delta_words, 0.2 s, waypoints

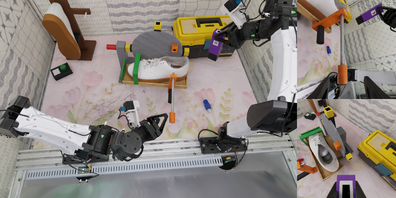R 247 471 518, -61 60 51, 63 -1 77, 24. L 29 597 245, 70 24 67, 45 -88 -16, 56. Camera 833, -2 88 48, 100 2 0

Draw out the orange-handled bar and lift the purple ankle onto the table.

R right 29 down 2 away 3 tipaway 5 cw 7 close 24 L left 26 up 5 away 30 tipaway 1 ccw 2 tipleft 5 open 1
